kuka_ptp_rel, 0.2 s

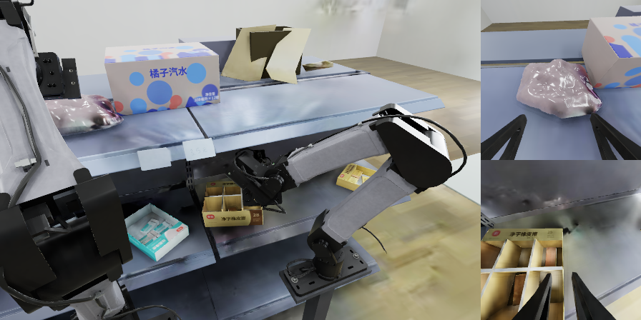R joints 40 63 25 -21 45 46, 248 -168 87, 72 -30 -62, -34 -94 6, 31. L joints 17 65 102 -69 16 11, 271 268 433, 85 0 -52, -2 -100 -2, 92. Camera -312 118 583, 79 -32 -52, -37 -93 0

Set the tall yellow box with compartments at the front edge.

R: PTP_REL {A1 -0.12, A2 0.11, A3 0.15, A4 -0.13, A5 -0.13, A6 0.01}
R: GRIP(32.5)
